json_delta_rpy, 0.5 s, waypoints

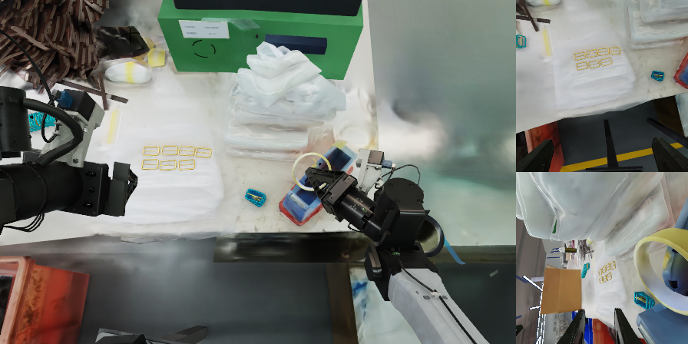R 386 -60 158, 61 74 -30, -2 -36 -93, 28. L 271 266 309, 47 -2 -88, -2 -100 1, 91. Camera 133 12 743, 39 6 -92, 15 -99 0

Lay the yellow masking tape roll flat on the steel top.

{"right": {"position": {"x": 18.3, "y": 4.1, "z": 11.4}, "rotation": {"roll": -17.6, "pitch": 3.8, "yaw": -18.4}}, "left": {"position": {"x": -0.1, "y": 0.0, "z": 0.0}, "grip": 1.00}}
